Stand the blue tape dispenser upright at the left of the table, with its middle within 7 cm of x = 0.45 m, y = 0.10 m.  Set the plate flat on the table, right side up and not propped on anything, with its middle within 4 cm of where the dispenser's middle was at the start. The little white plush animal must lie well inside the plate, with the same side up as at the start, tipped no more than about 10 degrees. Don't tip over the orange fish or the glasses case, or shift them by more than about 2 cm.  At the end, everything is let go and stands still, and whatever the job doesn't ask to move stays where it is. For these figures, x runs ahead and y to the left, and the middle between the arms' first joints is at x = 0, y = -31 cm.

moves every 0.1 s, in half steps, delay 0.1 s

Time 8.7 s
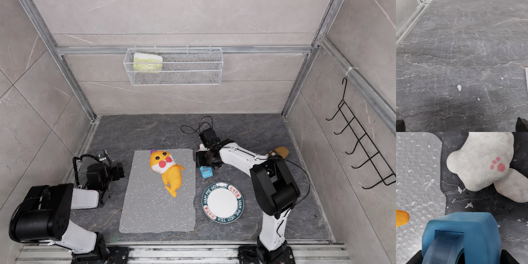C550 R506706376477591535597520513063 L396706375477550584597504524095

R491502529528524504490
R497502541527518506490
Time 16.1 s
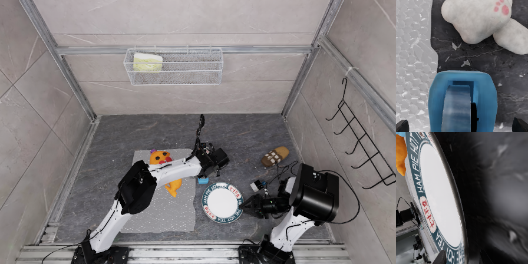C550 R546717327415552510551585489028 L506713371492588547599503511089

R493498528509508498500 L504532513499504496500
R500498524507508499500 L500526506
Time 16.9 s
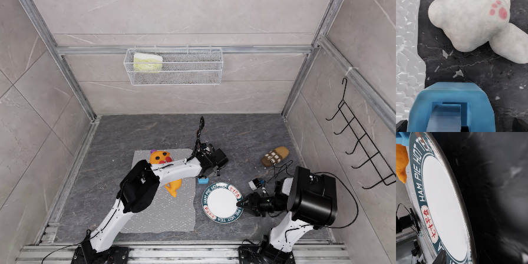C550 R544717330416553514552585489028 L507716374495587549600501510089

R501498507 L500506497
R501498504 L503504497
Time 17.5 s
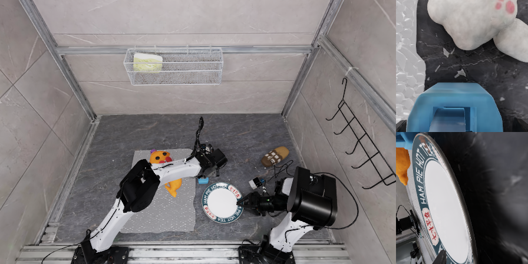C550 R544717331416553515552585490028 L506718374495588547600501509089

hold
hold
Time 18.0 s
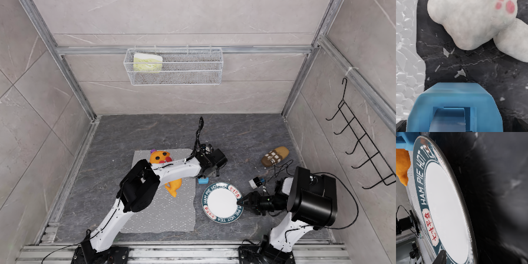C550 R544717331417553516552585491028 L506718374495588547600501509089

R500500497500500500472 L500498500500500500460
R500500497500500500490 L500498500500500500460
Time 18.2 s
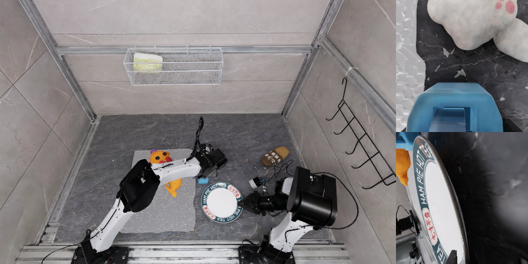C550 R544716331416552516551585491007 L506718374495588547600501509062

R503508497 L501498499501500499460
R504508496 L501498499501500499460
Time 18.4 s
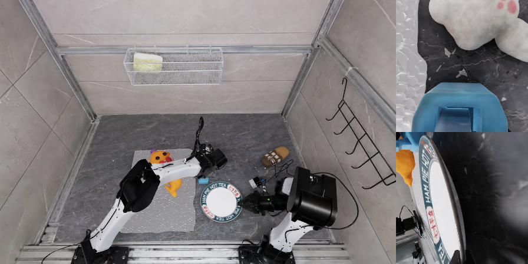C550 R544716331416551516550586491004 L506718374495588547600501509054

R504508496 L503498500501500499460
R504508496 L499484499
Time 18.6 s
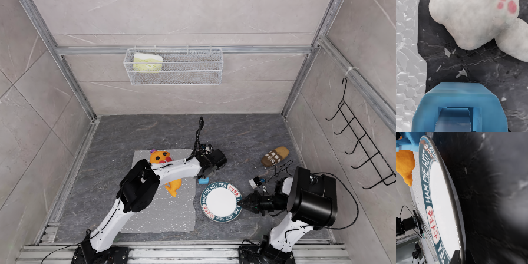C550 R544716331415551516550586491004 L506718374495588547600501509054

R504508496 L496470498
R503508497 L487428495
R503506497 L481386491
R503490497 L474334489
R503474497 L471286491504500496490
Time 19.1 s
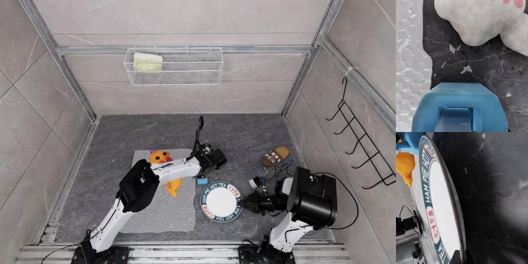C550 R544716331416551516550586491004 L504717372492589544599505509054

R501434501 L467254503512500489490
R498396504497504500496 L452252503515500487490
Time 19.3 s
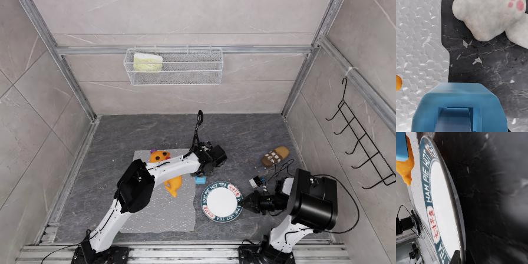C550 R545714331417553516553584492004 L503707370490590542599507508054

R494380541496524504496 L402304505512500489490
R481374571492544515496 L364358505509500495490
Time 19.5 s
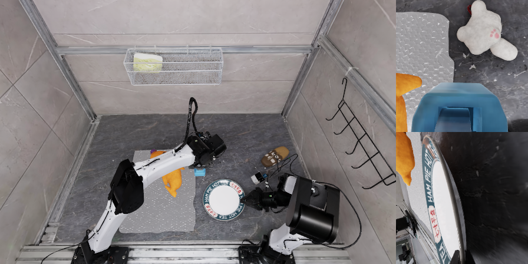C550 R546708333421558518558581495004 L500691371494589545600503508054

R475384606488564522496 L335408512506502497490
R478392639489578526496 L335432520507504496490
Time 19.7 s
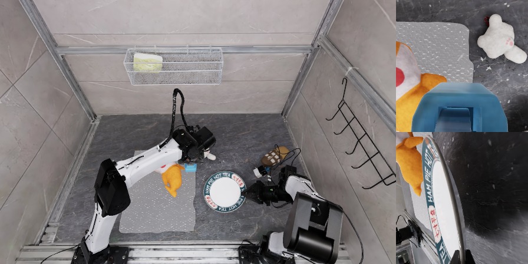C550 R546700338424560526560579491004 L488684371492590543600504509054

R486402666496590525496 L348440529513508491490
R494406684502598523496 L361440534518510487490
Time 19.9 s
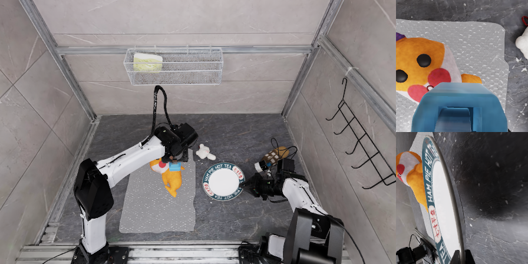C550 R544695345429560536556580478004 L472684371489591540599507510054

R501426686508606520496 L365440541521512484490
R508440682516610518496 L369442549522514486490
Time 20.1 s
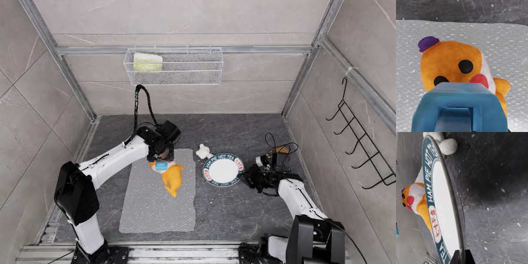C550 R543693355438562548551578464004 L458684372489592538599507511054

R519474664520612517496 L368450557523514487490
R530510643521612514496 L371458560522516488490
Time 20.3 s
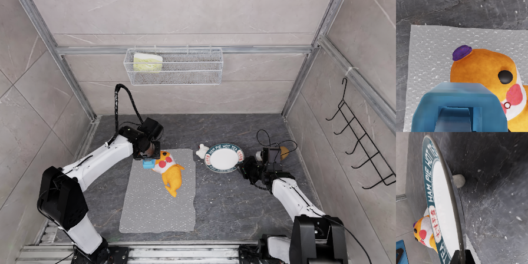C550 R542692366452563562542578453004 L445684375491592538599505511054

R534536621522608512496 L374466566523518490490
R536540611526604511496 L376468572524520491490
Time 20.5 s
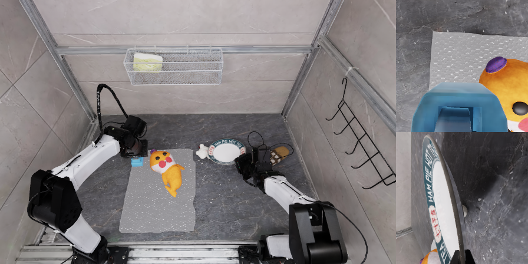C550 R543698374470564570530576443004 L432685378492592537599504511054

R532534598531584510496 L379470578526520493490
R527526586535566512496 L381472586527520494490
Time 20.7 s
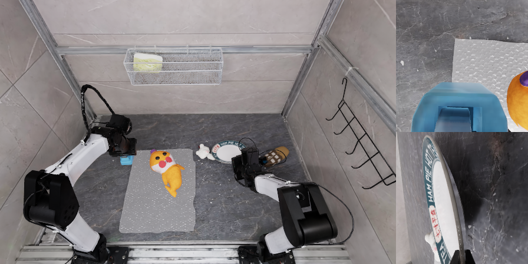C550 R544707379488566574519575436004 L420687381494593537599502511054

R518510570533542513496 L382486590526520496490
R509514549524524511496 L381492597523520495490
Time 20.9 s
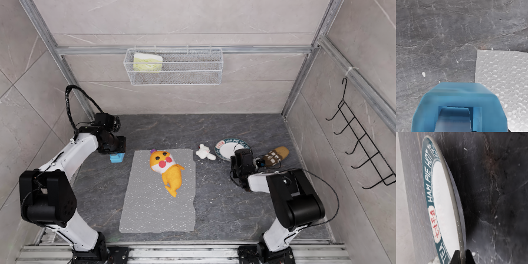C550 R546711384500561579510579439004 L408689385495592538600501510054

R500516530515512511496 L396488597527520497490
R492520518509504510496 L409482596530518500490
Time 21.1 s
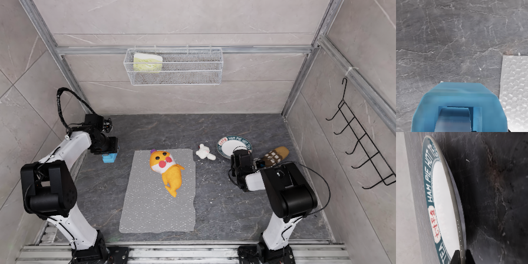C550 R547712387504557582505582443004 L397695389497594535600500509054

R488524511507500510496 L439494579531516502490
R486528505504496510496 L460506569530514500490
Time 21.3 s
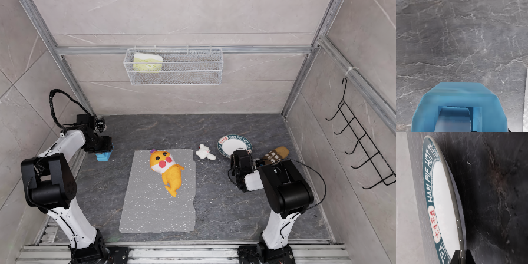C550 R547713389505555584503584445004 L389699393498593536600499507054

R487526501500496508496 L479520557528512501490
R486522496497496508496 L488534549527510500490
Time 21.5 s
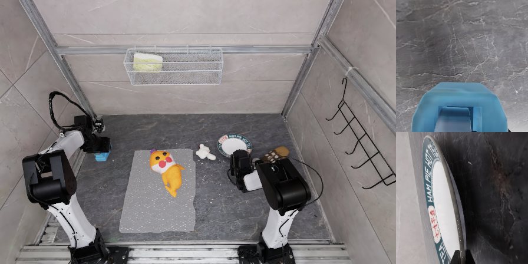C550 R547714390505553585503585447004 L386703395499593538600499505054

R486522494495494507523 L494530541524508500490
R488522492495494507523 L494516541524506500490
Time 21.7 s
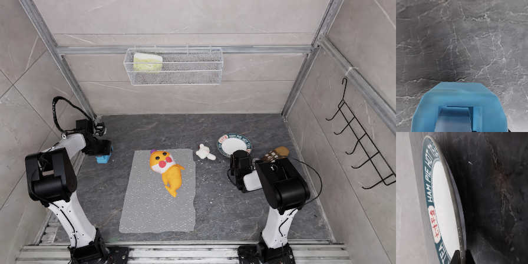C550 R547714390505552585503585447006 L386710395500593538600499503054

R487520495495494507517 L492494545525504501490
R486514496498496507500 L491482546527502503490
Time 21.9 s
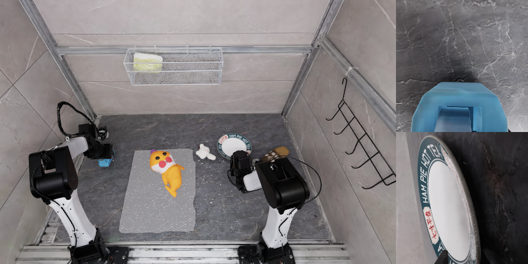C550 R547716389504554584503584446025 L386715395501593537600498502054

R489506499501496507500 L492482545527502503490
R491502502503498506500 L492488539524502503490
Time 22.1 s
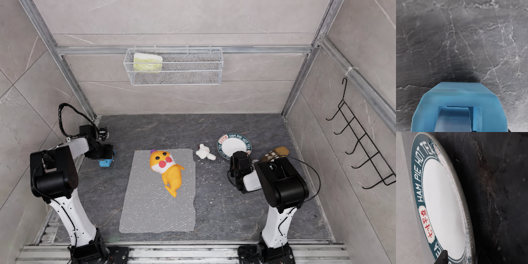C550 R547717389503555584502583445025 L385716396501592539600499502054

R493496504 L493492536521502502490
R496494504 L494498535520502501490
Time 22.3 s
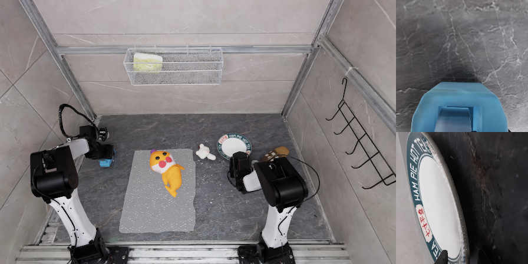C550 R546717389502555583502583445025 L385717396500592540600499502054

R497494503 L494498532517502501490
R500500500500500500500 L500500500500500500490
